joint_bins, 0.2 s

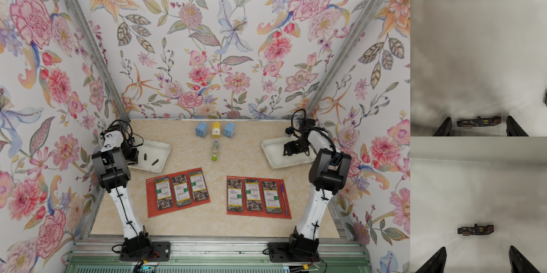R joints -15 130 106 -53 -6 -30, 479 -416 44, 24 6 -97, 27 -96 1, 62. L joints 21 136 110 -65 0 20, 422 468 16, 0 -1 -100, 3 -100 1, 58. Camera -113 67 913, 63 -1 -78, 0 -100 1

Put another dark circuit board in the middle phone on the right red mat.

128 129 129 127 127 128 173 128 128 128 128 128 128 158
